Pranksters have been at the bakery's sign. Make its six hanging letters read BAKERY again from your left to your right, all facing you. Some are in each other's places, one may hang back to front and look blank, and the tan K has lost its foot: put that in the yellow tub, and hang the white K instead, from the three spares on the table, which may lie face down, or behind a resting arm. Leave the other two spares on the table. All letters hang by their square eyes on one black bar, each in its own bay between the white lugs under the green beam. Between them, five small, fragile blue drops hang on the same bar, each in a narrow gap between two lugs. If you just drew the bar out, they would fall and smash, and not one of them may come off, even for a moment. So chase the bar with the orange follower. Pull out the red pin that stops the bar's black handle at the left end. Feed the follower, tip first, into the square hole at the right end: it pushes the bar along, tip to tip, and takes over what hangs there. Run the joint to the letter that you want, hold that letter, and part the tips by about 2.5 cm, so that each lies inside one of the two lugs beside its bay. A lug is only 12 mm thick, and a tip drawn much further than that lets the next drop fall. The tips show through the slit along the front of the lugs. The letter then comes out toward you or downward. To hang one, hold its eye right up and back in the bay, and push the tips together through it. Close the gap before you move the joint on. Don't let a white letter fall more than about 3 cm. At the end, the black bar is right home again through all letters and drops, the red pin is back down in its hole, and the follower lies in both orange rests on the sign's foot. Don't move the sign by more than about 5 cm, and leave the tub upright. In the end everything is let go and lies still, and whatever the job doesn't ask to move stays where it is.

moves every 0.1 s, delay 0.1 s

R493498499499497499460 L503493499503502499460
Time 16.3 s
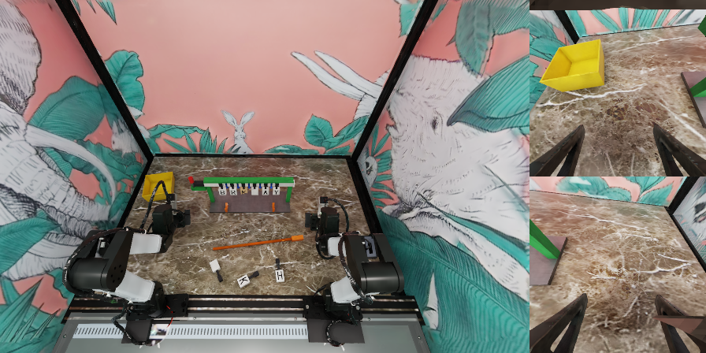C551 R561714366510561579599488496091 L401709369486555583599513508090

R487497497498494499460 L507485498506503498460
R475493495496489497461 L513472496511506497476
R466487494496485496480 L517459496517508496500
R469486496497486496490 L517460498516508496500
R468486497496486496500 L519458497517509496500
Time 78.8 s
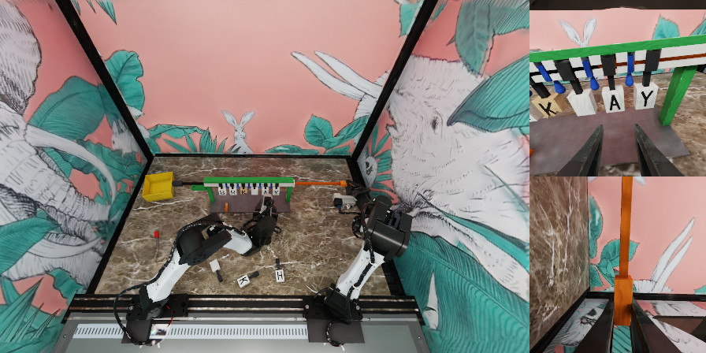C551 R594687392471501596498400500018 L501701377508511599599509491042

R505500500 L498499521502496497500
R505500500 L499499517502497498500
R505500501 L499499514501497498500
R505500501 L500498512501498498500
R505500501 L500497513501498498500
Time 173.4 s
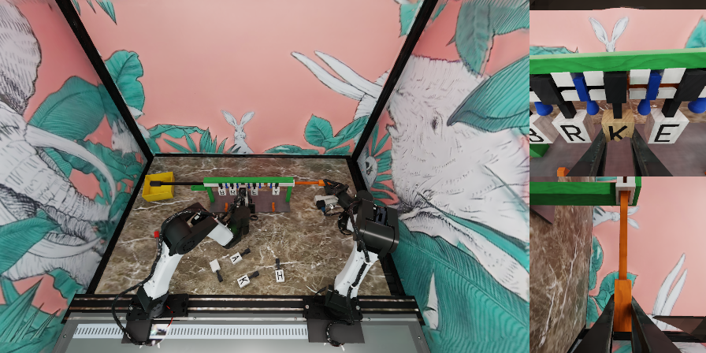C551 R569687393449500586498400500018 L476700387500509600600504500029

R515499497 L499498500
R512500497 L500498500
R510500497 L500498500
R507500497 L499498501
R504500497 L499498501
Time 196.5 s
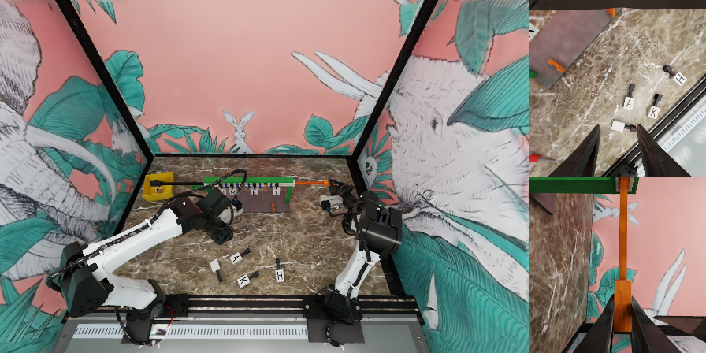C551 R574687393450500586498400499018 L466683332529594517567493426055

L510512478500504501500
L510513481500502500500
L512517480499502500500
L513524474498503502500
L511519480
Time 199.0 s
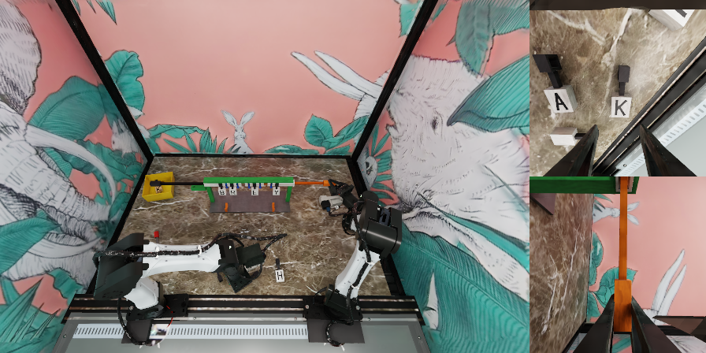C551 R574687393450500586498400499018 L478710303510600498551493414055

L500501502
L499501502
L499501502
L499501502
L499501502
L499501502
L499501502
L499501502
L498501501
L498501500
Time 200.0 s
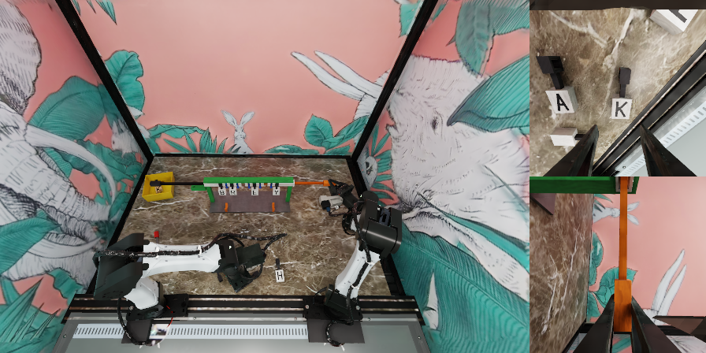C551 R574687393450500586498400499018 L479710303510599499553494415055

L498501500
L498501500
L498501500
L498501500
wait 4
L499503499500502501500
L499506497500504503500
L499511496499507504500
L500515494499509506500
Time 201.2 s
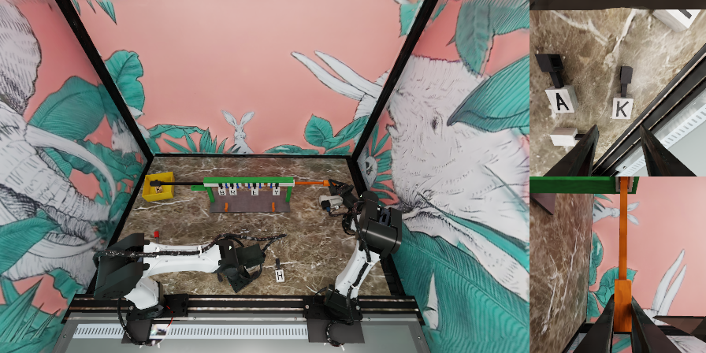C551 R574687393450500586498400499018 L478711303509600499552495415055

L500517495498508506500
L501515496498507506500
L503510498499505504500
L504508499499504503500
L506506500499503502500
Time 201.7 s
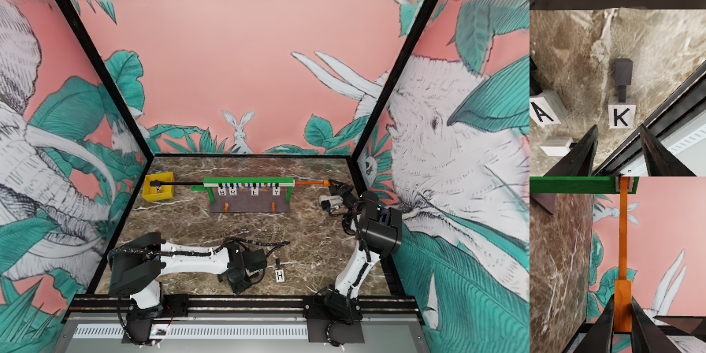C551 R574687393450500586498400499018 L477718301500600497547497412055

L506506500499502502500
L506505500
L506505500499502502500
L506505500
L506503500
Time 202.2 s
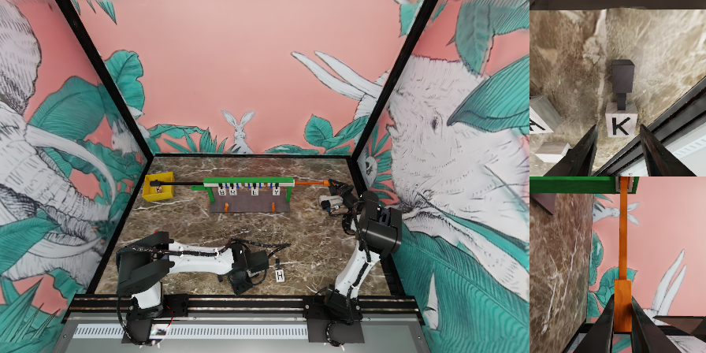C551 R574687393450500586498400499018 L477720301498600496546497411055

L504501500
L504500500
L504500500
L504500500
L504500500
L504500500
L504500500
L502500499
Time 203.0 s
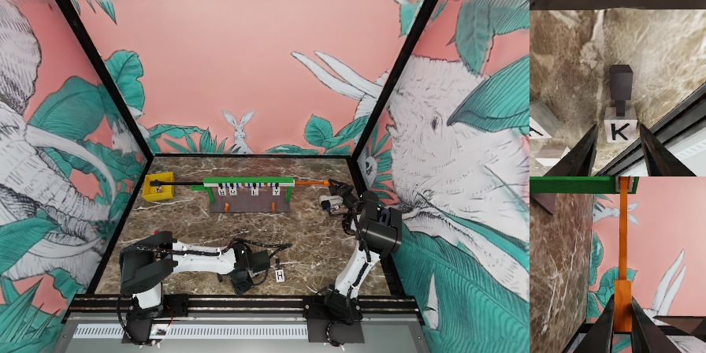C551 R574687393450500586498400499018 L478721302497600496545497411055

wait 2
L500500500
L500500501
L500500501500500500460
L500500501500499500460
L500500501500499500463
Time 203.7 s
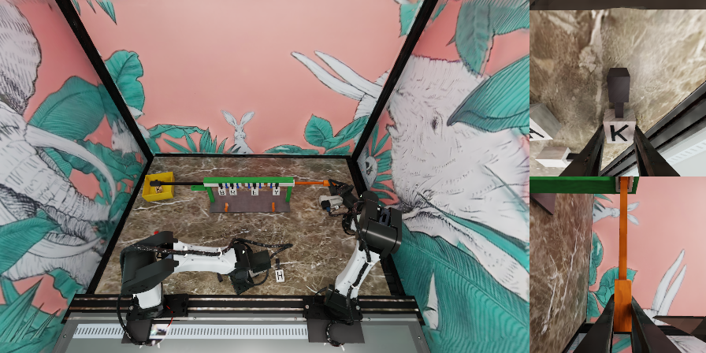C551 R574687393450500586498400499018 L479721302497600496544497410033

L500500501500499500472
L500500501500499500472
L499500501500499500472
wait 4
L500491500
L500482500
L501467503502500499490
L502455507503499497490
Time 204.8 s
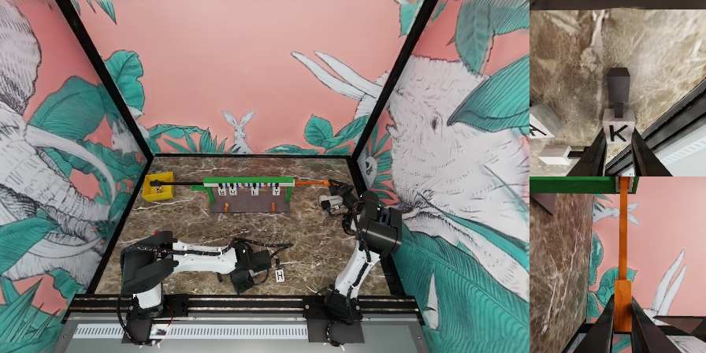C551 R574687393450500586498400499018 L479720302497600496544498410029

L505457518509498492490
L506465527513497490490
L506477536517496488490
L509483542520495486490
L511486545522494485490
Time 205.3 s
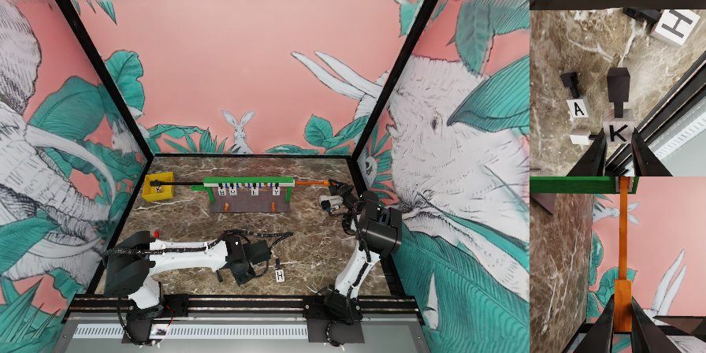C551 R574687393450500586498400499018 L482707310509599510548504412029

L513486547523494483490
L514485549524493482490
L514484550525493481490
L515481550526492481490
L515480550526491480490
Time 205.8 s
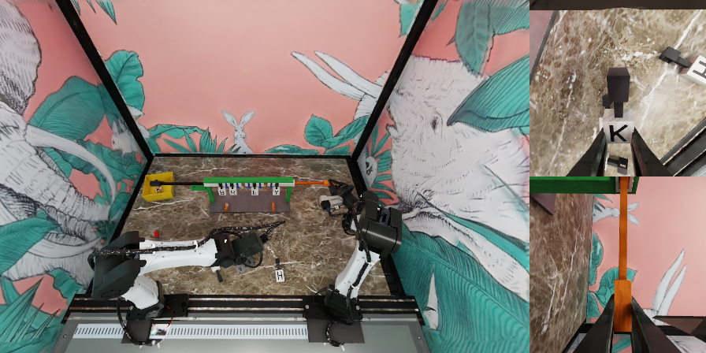C551 R574687393450500586498400499018 L483706324522591534556517419029

L513478550527490480490
L511477550527488480490
L510474550527487479490
L509473550527487479490
L505474548527486479490
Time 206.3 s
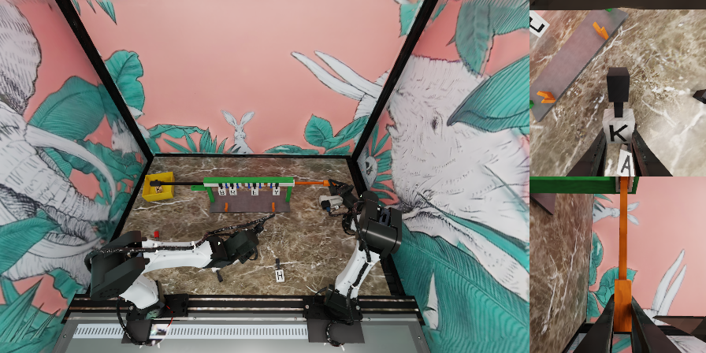C551 R574687393450500586498400499018 L483705338530574559569526432029

L502477547527485480490
L499480544526484480490
L497479544526483480490
L494477542526483479490
L492477540526482478490
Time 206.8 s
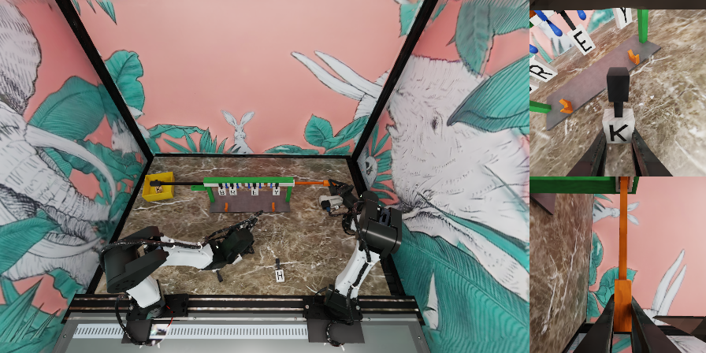C551 R574687393450500586498400499018 L481706349529555578582529450029

L489478537525482478490
L487478535525481478490
L487476537524482479490
L488474539522482479490
L492471541519485481490
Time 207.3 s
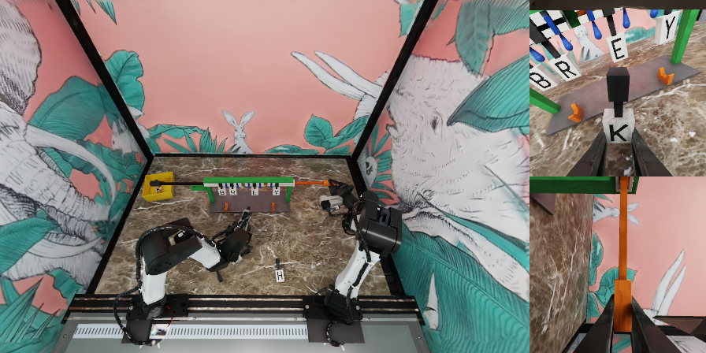C551 R574687393450500586498400499018 L475710362516531594594524475029

L499467539516488483490
L501468533513491486490
L501475522510494490490
L499483517507495493490
L498487515506496494490
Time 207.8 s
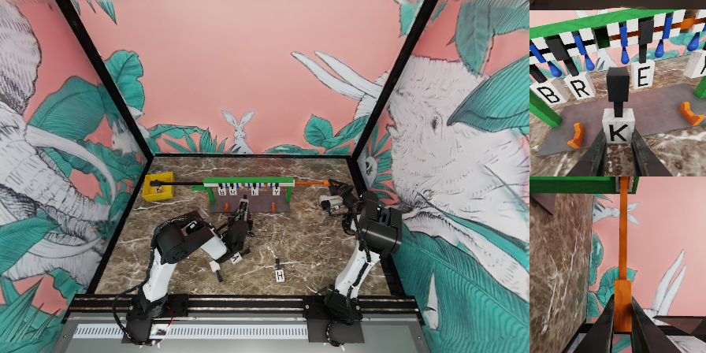C551 R574687393450500586498400499018 L476706372510519598598515487029

L499487516506496494490
L499487515506496494490
L499487514506496495490
L499487510505497495490
L499487511505497495490
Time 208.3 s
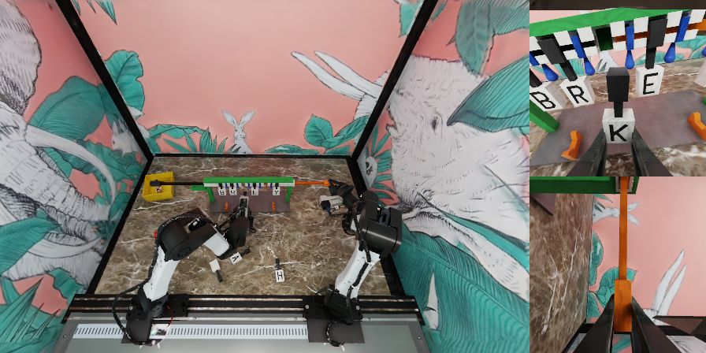C551 R574687393450500586498400499018 L476706376507517598599514491029

L499487511505497495490
L499488511505497495490
L498489508504497496490
L498490505504498496490
L498490504504498496490
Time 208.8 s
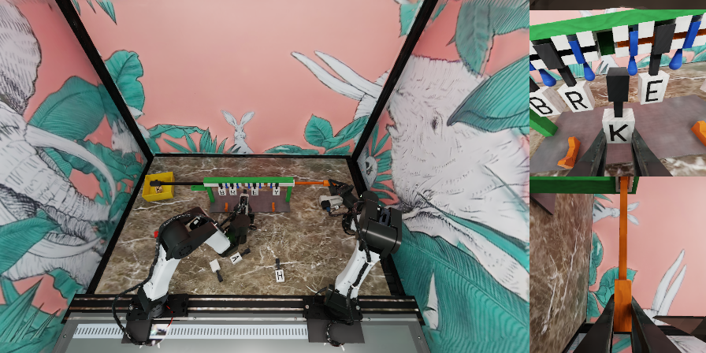C551 R574687393450500586498400499018 L476705378505516599599512493029

L498490504504498496490
L498490504504498496490
L499490504504498496490
L499490504504499496490
L499489504504499496490
L499489504504499496490
L499489504504499496490
L499489504504499496490
L499489504504499496490
L499490504504499496490
L500492503503499497490
L501494501
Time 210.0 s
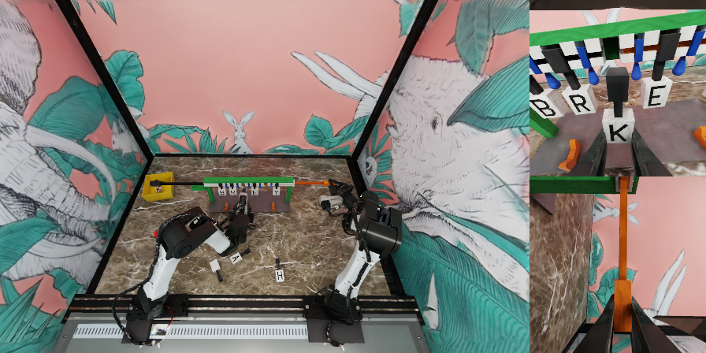C551 R574687393450500586498400499018 L475704379504514599599510494029

L501497501
L500498500
L500498500
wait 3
L500499503
L499499506501499500490
L499499506
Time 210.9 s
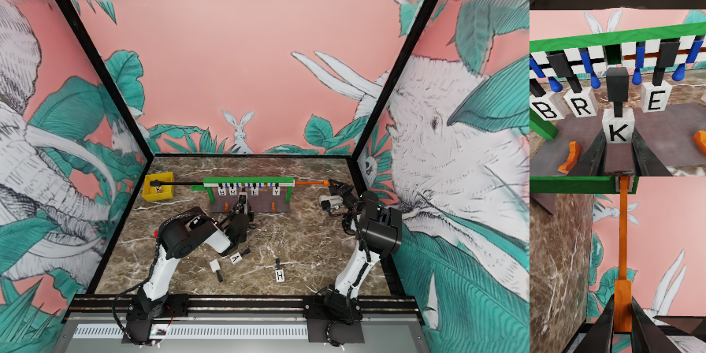C551 R574687393450500586498400499018 L475703380504513599599509495029

L499500507501498499490
L499500508
L500500507
L499500508501499499490
L500500508
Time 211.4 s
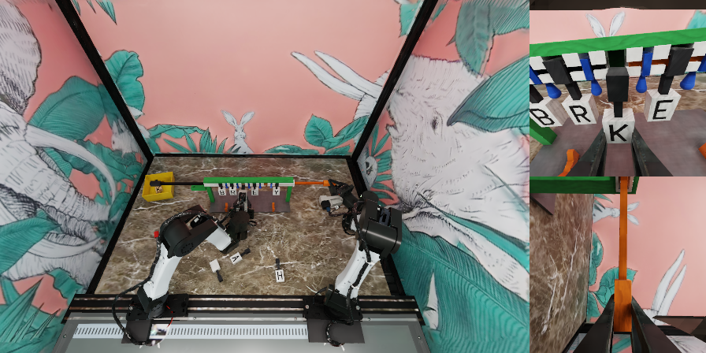C551 R574687393450500586498400499018 L475702383502511599600508497029

L501501507500499499490
L501499507
L501499508501499499490
L500501506
L500502506500499500490
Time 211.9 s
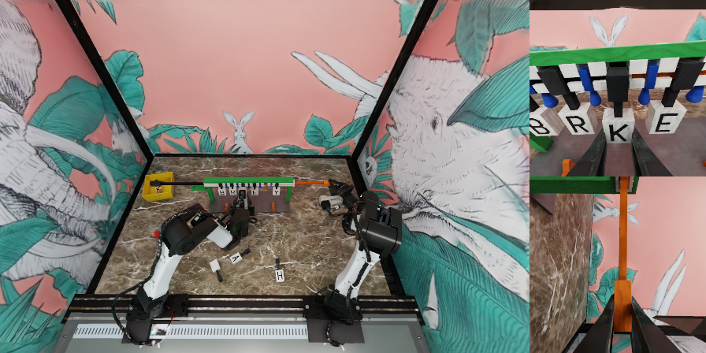C551 R574687393450500586498400499018 L475701385500509600600506499029

L501499506500499499490
L501498506
L501498506500499499490
L500500504500500500490
L500501503
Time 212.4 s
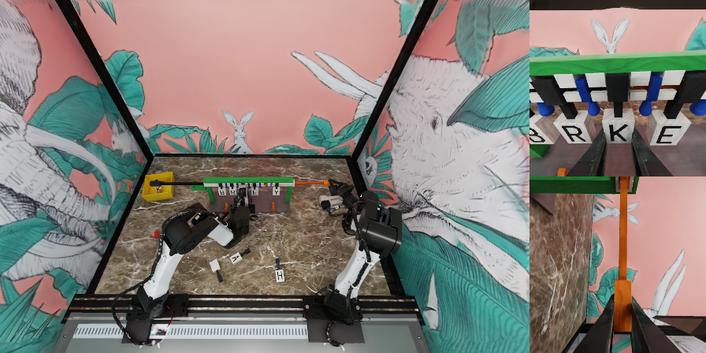C551 R574687393450500586498400499018 L475699387499507600600504500029

L500502502
L500502502
L500502502
L500502502
L500502502
L500502501
L500501501
hold
R493500500
R487500499
R489500499
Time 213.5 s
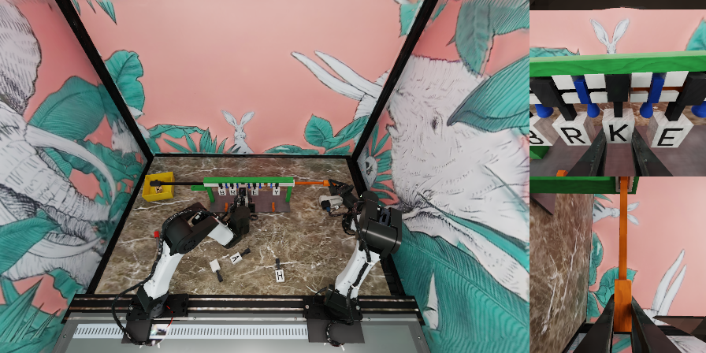C551 R574687393450500586498400499018 L475699388499507600600504500029

R487500499
R487500499
R486500498
R486500499
R488500499
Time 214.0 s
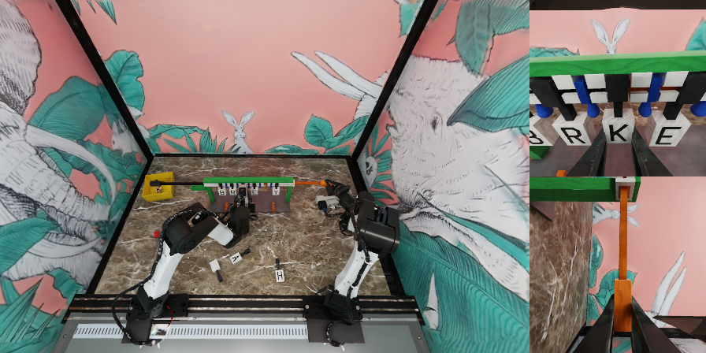C551 R570687393450500587499400499018 L475699388499507600600504500029

R488500499
R489500498
R490500498
R492500499
R493500499
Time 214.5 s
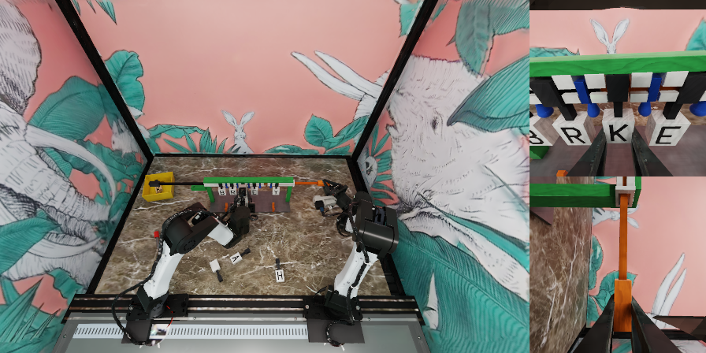C551 R567687393450500587499400499018 L475699388499507600600504500029

R494500498
R495500498
R495500498
R495500498
R495500498
R495500498
R495500499
R495500499
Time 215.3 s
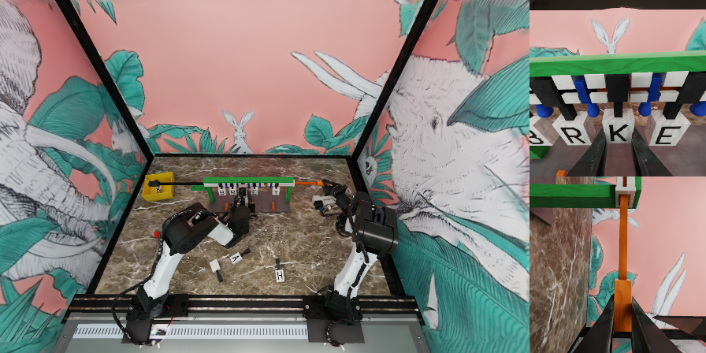C551 R567687392451500587499400499018 L475699388499507600600504500029

R496500499
R497500499
R498500499
R498500499
R498500499
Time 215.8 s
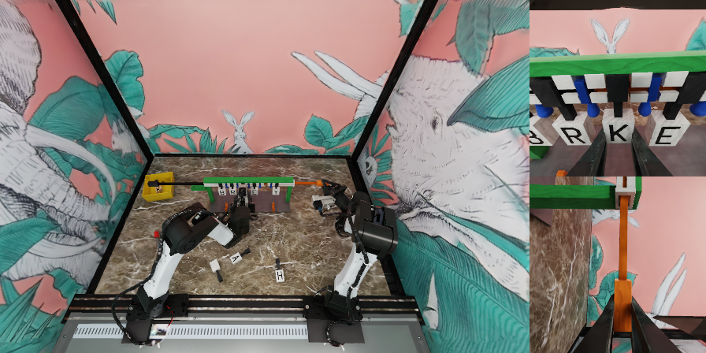C551 R567687392452500588498400499018 L475699388499507600600504500029

R498500499
hold
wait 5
L500501500500500500514
L500501500500500500513
L500501500500500500511
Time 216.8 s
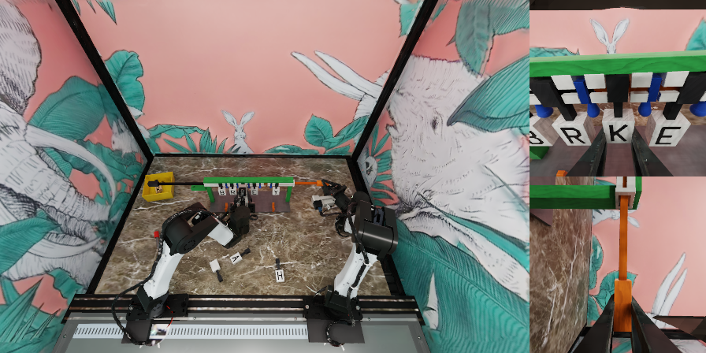C551 R567687392452500588498400500018 L475699388499508600600505501035

L504501497
L508500494
L506500495
L506499495
L506499495
L507499485499503500500
L507499476499504501500
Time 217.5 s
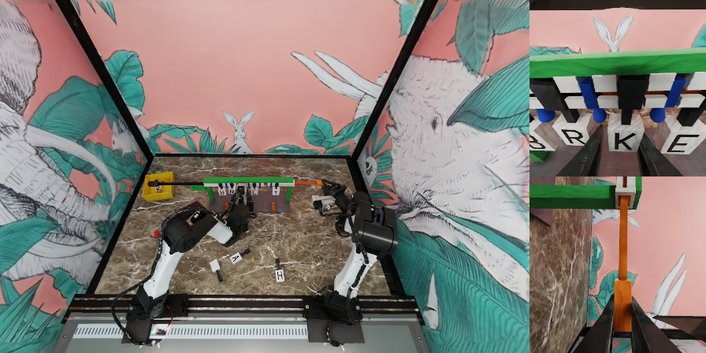C551 R567687392452500588498400500018 L473700389498508600600505502041

L504499462497507503500
L503494452497509503500
L503485461500508500500
R494500501500497500500 L494483467501507498500
R490500503501496500500 L484487468501508498500
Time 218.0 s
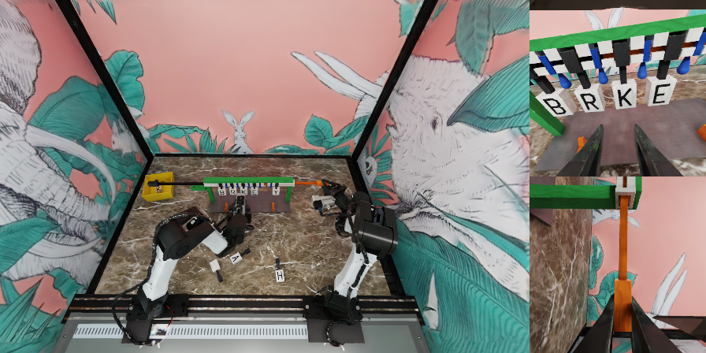C551 R567687392452500588498400500018 L473703377505515599599512493041

R490500504501496500500 L484488471501506498500
R484500503501495500500 L488484476502506496500
R483500504500495500500 L490483481503506495500
R482500504500495500500 L490485493504503494500
R483500505500496500500 L492486506505500494500
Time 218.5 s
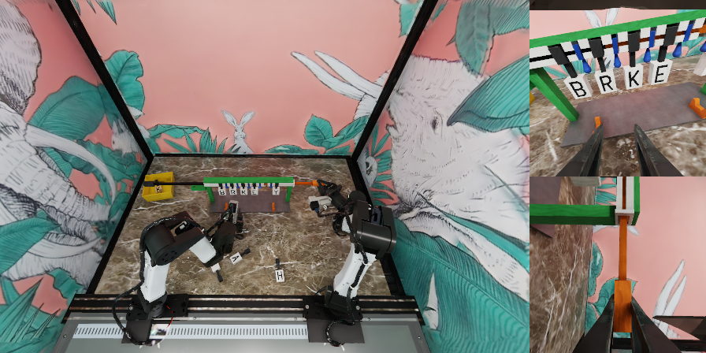C551 R561687392446500584498400499018 L465704368511519597598514486041

R489500505501497500500 L497485512506499494500
R495500505 L502487512506499494500
R498500506 L505491510505499496500
R499500506 L504493509504499497500
R499500506 L503492508504499497500
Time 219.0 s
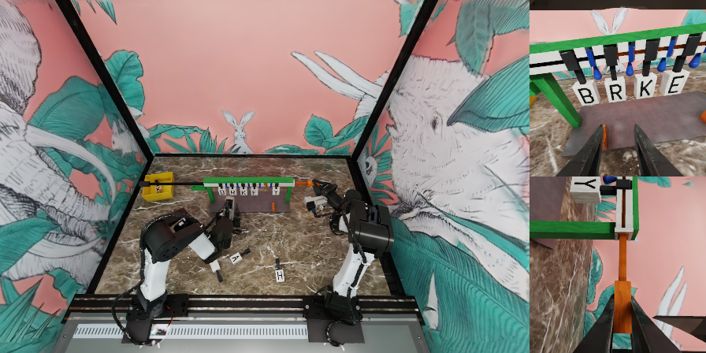C551 R556687392442500582498400499018 L463702373508516598599510490041

R499500506 L502492507503499497500
R500500506500500500500 L503493504503499497500
R501500506 L503494504503499498500
R502500506 L503497504502499498500
R502500506 L502497504
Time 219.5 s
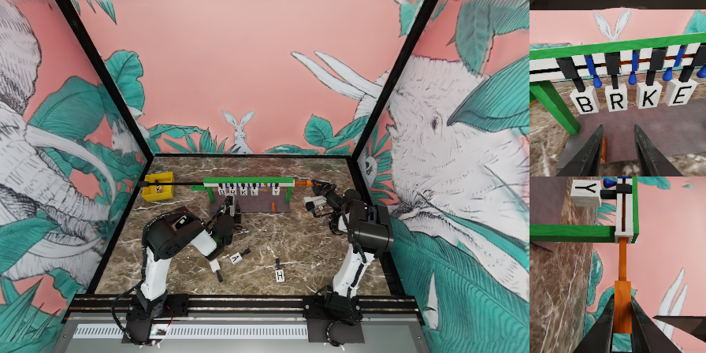C551 R555687392442500581498400499018 L463701377506514599599509492041

R502500506 L502497501
R503500506 L502497498
R503501505 L502499497
R504501505 L502498497
R504501505 L503498497
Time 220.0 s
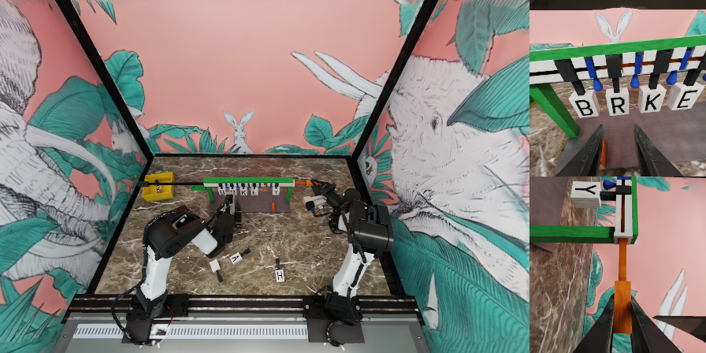C551 R554686393440501580498400499018 L463701378506513599599508493041

R504501505 L502498497
R504501505 L502498497
R504501505 L502498497
R504501504 L502498497
R504501504 L502498497
R504501503501503500500 L502498497
R504501503501503500500 L502498497
R504501503500503500500 L502498498
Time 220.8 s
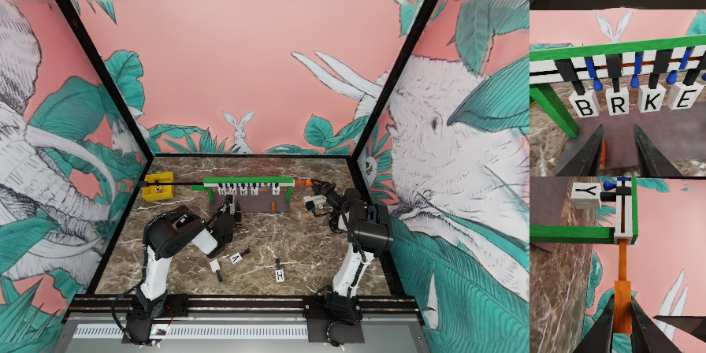C551 R554686393440500580498400499018 L463701378506513599599508493041

R504501503500503501500 L501499498
R504501503500503501500
R504501503500503501500
R504501503500503500500
R504501503500503500500
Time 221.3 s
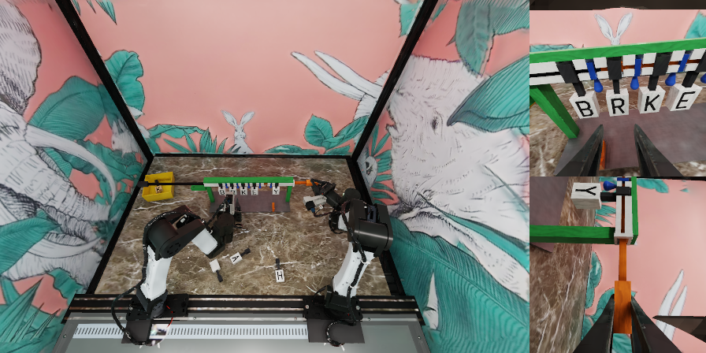C551 R554686393440500580498400498018 L463700378506512599599507493041

R504501503500503500500
R504501503500503501500 L500501498
R504501503500503500500
R504501503499503500500
R504501503499503500500
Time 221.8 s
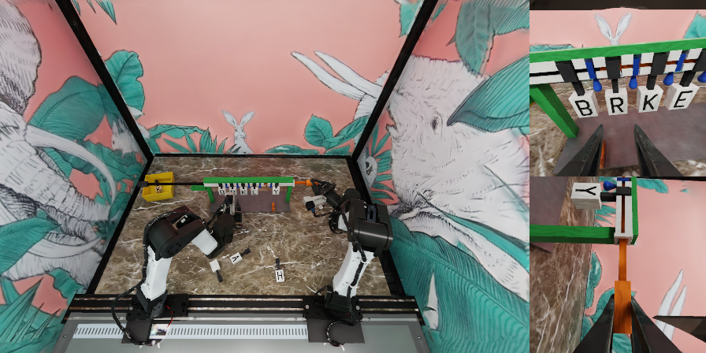C551 R554686393440499580498400498018 L464700378506512599599507493041

R504501503499503500500
R504501503499503501500
R504501501499503500500 L499500505501499500500
R505501499499503500500 L499500511502498499500
R505501499499503500500 L500500516502497498500
R505501499499503500500 L502496518503497498500
R505501499499503500500 L500493517503496497500
R505501499499503500500 L498494515503496498500
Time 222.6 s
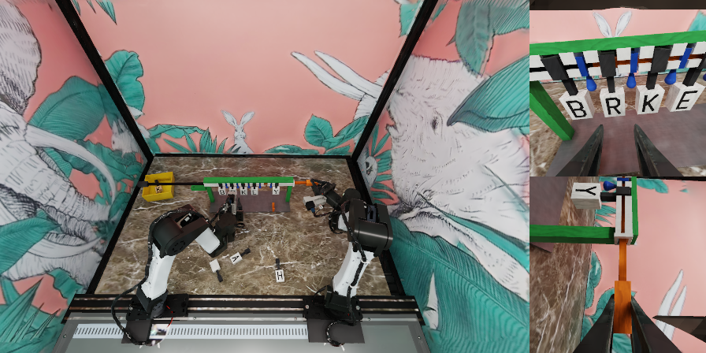C551 R554686393440499580498400498018 L465702380505512599600507494041

R504501499499503500500 L497496514502497498500
R504501499 L497496515502497498500
R503500499 L497496514502497498500
R503500499 L498496513502497498500
R504500499 L499497512502497499500
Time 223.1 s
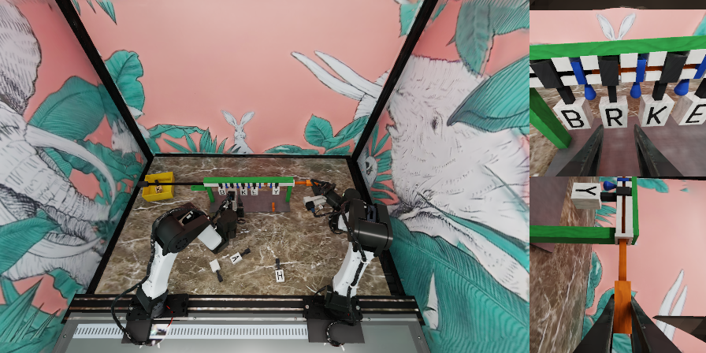C551 R554687393440500580498400498018 L465702384503510599600505496041

R503500499 L498496510502498499500
R503500499 L497495509
R503500499 L497495507
R503500499 L498495506
R503500499 L499495506
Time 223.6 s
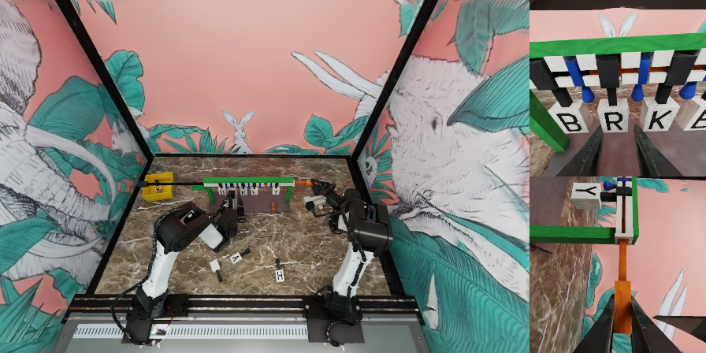C551 R554687393440500580498400498018 L465702385502509600600505498041

R503500499 L499495506
R503500500 L499496506
R503500500 L499496506
R503500500 L499495506
R503500500 L499495506
R502500500 L499495506
R502500500 L499495506
L499495506
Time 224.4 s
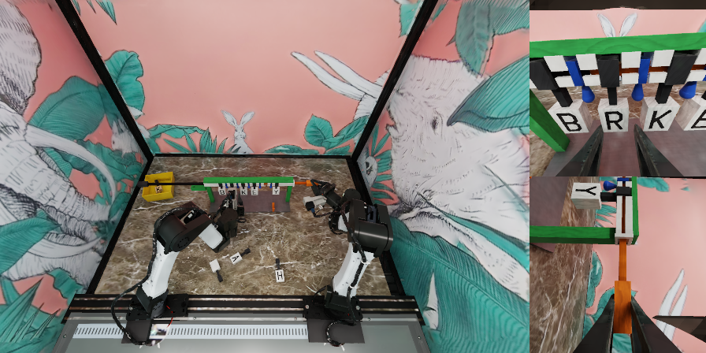C551 R554687393440500580498400499018 L465702385502509600600505498041

R502500500 L498496505
L499499503
hold
hold
hold
